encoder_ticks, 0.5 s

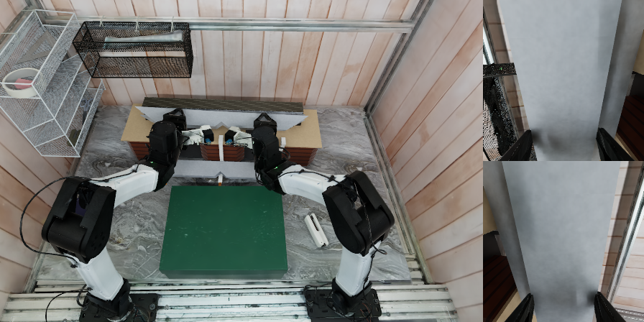R joints 34 107 64 29 35 -81, 490 -102 206, 98 -5 -19, 19 -3 98, 59. L joints -20 103 59 32 -15 87, 510 159 207, 98 -9 -20, -19 3 -98, 59. Camera -123 -11 898, 56 -2 -83, -2 -100 1
2434,3261,2778,2379,2448,1122,59,1819,3215,2718,2408,1875,3038,59

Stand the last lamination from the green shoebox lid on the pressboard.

2407,3369,2782,2529,2426,1081,48,1823,3323,2718,2546,1857,3039,49
